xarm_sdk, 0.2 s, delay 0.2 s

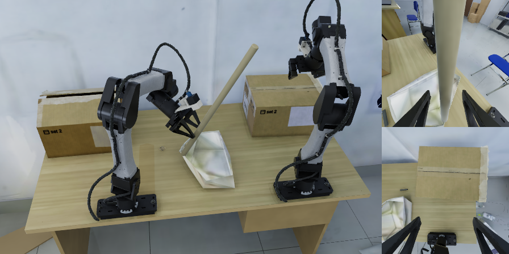R 273 -352 314, 46 1 -89, 0 -100 -2, 93. L 140 59 209, -53 -68 -50, -82 57 10, 57. Camera -740 186 974, 76 -10 -64, -13 -99 0
right.set_servo_cartesian([272.5, -352.0, 313.9, -178.8, -27.5, -0.8])
right.set_gripper_position(850)
left.set_servo_cartesian([139.8, 59.1, 208.9, 169.0, -59.5, -115.4])
left.set_gripper_position(517)

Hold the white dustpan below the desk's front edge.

left.set_servo_cartesian([133.0, 49.8, 199.6, 168.2, -58.9, -118.2])
left.set_gripper_position(258)
